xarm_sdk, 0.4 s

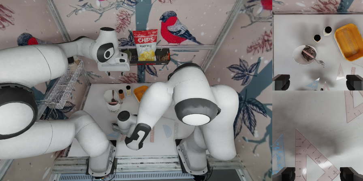R 93 142 48, 0 1 -100, -30 -95 -1, 62. L 371 204 394, 0 1 -100, 0 -100 -1, 78. Camera -210 69 894, 65 0 -76, -1 -100 -1
right.set_servo_cartesian([92.8, 141.9, 48.0, -179.3, 0.2, -17.5])
right.set_gripper_position(672)
left.set_servo_cartesian([370.8, 204.1, 394.1, -179.6, 0.1, 0.0])
left.set_gripper_position(847)

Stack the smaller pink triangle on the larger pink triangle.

right.set_servo_cartesian([92.5, 140.5, 54.3, -179.7, 0.0, -17.6])
right.set_gripper_position(641)
left.set_servo_cartesian([370.7, 204.2, 394.1, -179.7, 0.1, 0.0])
left.set_gripper_position(850)
